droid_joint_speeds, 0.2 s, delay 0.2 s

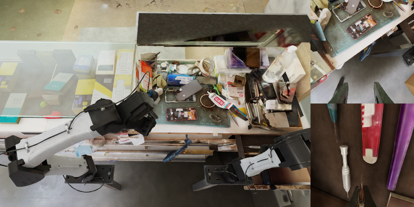R joints -76 97 29 -17 -20 15, 109 -512 -58, 35 -1 -94, -94 0 -35, 8. L joints -62 72 76 -62 -5 -28, 155 43 236, 32 -43 -85, -57 -80 19, 40. Camera -118 25 887, 47 0 -88, 1 -100 1

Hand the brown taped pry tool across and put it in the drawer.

[-0.02, -0.01, 0.01, -0.02, -0.01, -0.04, 0.76, 0.00, 0.00, 0.00, 0.00, 0.00, 0.00, 0.56]
